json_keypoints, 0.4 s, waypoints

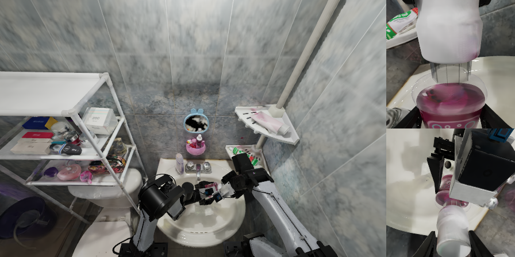R 233 -143 161, 27 27 -92, 78 50 38, 41. L 259 -101 64, 37 -90 -22, -89 -27 -37, 68. Camera -79 28 867, 71 -2 -71, -1 -100 2
{"right": {"points": [200.3, -175.2, 271.9, 208.6, -157.8, 149.5, 256.7, -127.2, 172.6]}, "left": {"points": [215.2, 7.7, 89.9, 220.5, -112.6, 47.5, 298.1, -89.0, 80.2]}}

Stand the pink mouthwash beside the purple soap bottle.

{"right": {"points": [206.8, -167.6, 256.4, 219.2, -152.6, 134.5, 258.5, -116.8, 156.5]}, "left": {"points": [215.1, 7.1, 91.6, 238.0, -108.3, 58.3, 279.8, -95.5, 76.2]}}
